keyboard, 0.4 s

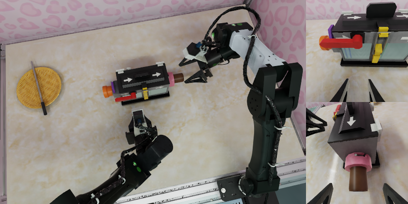R 123 685 314, -83 49 -27, -20 19 96, 78. L -50 688 146, -20 40 89, 98 1 21, 29. Camera 767, 0 96 28, 100 0 0

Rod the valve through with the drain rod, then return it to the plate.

L> a55 r8 s26 k7 q2
